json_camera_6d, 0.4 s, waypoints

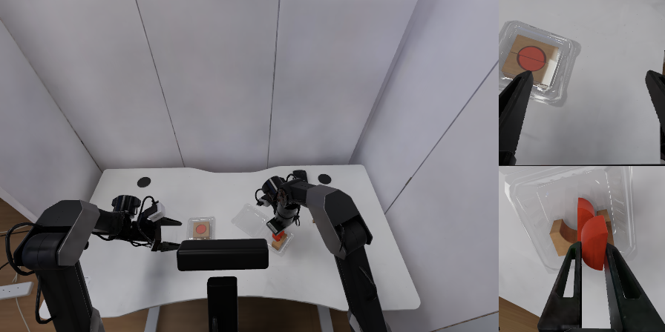R 107 222 887, -4 61 79, 78 -47 40, 17. L -225 220 814, 85 21 48, 31 54 -78, 88. Camera 891, 0 -66 -75
{"right": {"position": [0.107, 0.222, 0.887], "rotation": [-0.619, -0.636, 0.462, 0.785, -0.470, 0.404], "gripper": 0.017}, "left": {"position": [-0.225, 0.220, 0.814], "rotation": [0.425, -0.814, -0.395, 0.310, 0.541, -0.782], "gripper": 0.088}}

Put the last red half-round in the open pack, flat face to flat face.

{"right": {"position": [0.081, 0.235, 0.888], "rotation": [-0.626, -0.635, 0.451, 0.778, -0.477, 0.409], "gripper": 0.010}, "left": {"position": [-0.225, 0.220, 0.814], "rotation": [0.427, -0.814, -0.394, 0.311, 0.541, -0.781], "gripper": 0.088}}
